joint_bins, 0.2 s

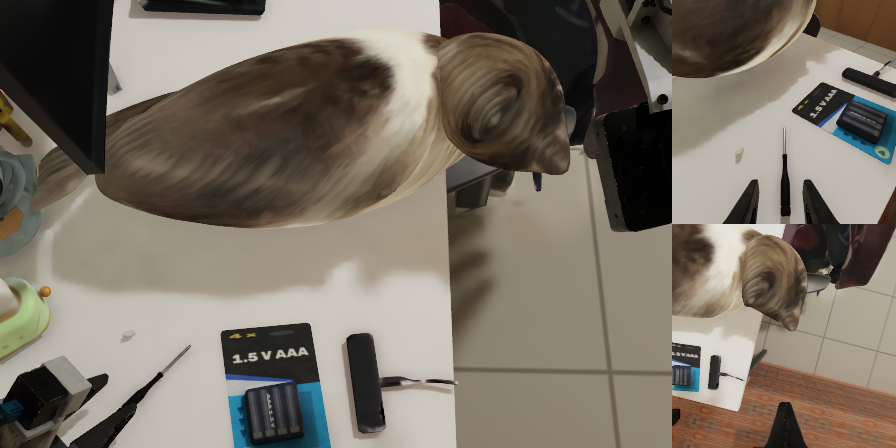R joints 8 79 89 -78 3 5, 292 -195 264, 38 2 -92, 4 -100 0, 0. L joints 29 89 22 -8 63 73, 255 198 44, 53 -72 -44, -81 -59 -2, 33. Camera 98 34 727, 38 -7 -92, -19 -98 0

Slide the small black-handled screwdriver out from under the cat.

128 128 128 128 128 128 0 129 99 149 78 129 129 92
